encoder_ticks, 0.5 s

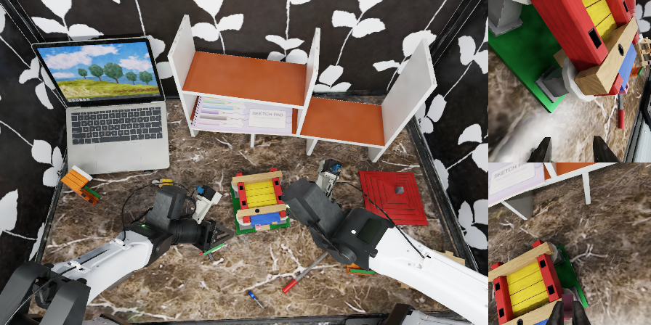R joints 47 77 57 -34 31 61, 293 -114 172, 71 0 -71, -28 -92 -28, 9. L joints -24 87 32 0 42 -12, 242 77 65, 13 -79 -59, -48 -58 66, 38. Camera 22 40 818, 49 -2 -87, -3 -100 1
2586,2928,2693,1657,2398,2738,9,1779,3041,2415,2049,2527,1916,38

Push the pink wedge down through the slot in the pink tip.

2864,3025,2536,2194,2765,2433,0,1779,3041,2415,2049,2527,1916,38
